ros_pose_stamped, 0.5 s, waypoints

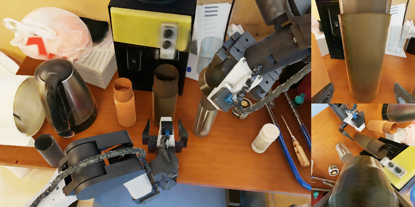R 265 -158 354, 37 34 -86, 51 70 50, 75. L 325 -43 73, 100 0 1, 0 -100 -1, 92. Camera -84 -3 735, 59 -2 -81, -1 -100 1
right_pose: {position: {x: 0.2646, y: -0.1582, z: 0.3539}, orientation: {x: 0.313, y: 0.913, z: 0.230, w: 0.127}}
right_gripper: {position: 0.0749}
left_pose: {position: {x: 0.3249, y: -0.0426, z: 0.0726}, orientation: {x: -0.703, y: 0.002, z: -0.712, w: 0.003}}
left_gripper: {position: 0.0923}

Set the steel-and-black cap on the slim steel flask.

right_pose: {position: {x: 0.2641, y: -0.1576, z: 0.3531}, orientation: {x: 0.312, y: 0.913, z: 0.231, w: 0.124}}
right_gripper: {position: 0.0337}
left_pose: {position: {x: 0.3786, y: -0.0456, z: 0.0654}, orientation: {x: -0.692, y: 0.002, z: -0.722, w: 0.004}}
left_gripper: {position: 0.0932}
